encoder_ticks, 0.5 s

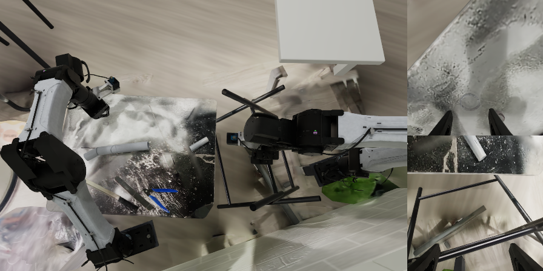R joints 64 94 73 -54 5 -7, 171 -92 133, 20 20 -96, 93 -36 12, 84. L joints -4 141 121 -69 0 59, 478 366 29, 2 0 -100, -89 -45 -2, 44. Camera 101 90 749, 22 -7 -97, -32 -95 0
2771,3114,2878,1433,2107,1967,84,2000,3652,3422,1263,2044,2716,44

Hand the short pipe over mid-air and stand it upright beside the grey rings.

2765,3348,3091,1441,2055,1771,64,2004,3670,3415,1268,2043,2726,45
